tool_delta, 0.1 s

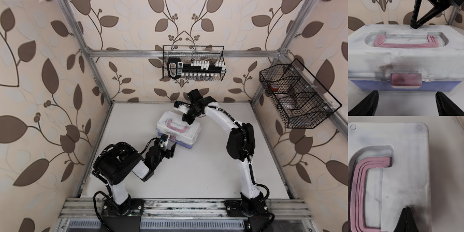R 54 742 584, -45 86 25, 46 -1 89, 0. L -35 790 455, 45 26 85, 88 0 -47, 77. Camera 885, -1 77 64, 100 1 0

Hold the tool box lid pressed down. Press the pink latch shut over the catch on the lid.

R491496506502496501500 L500500500500500500501
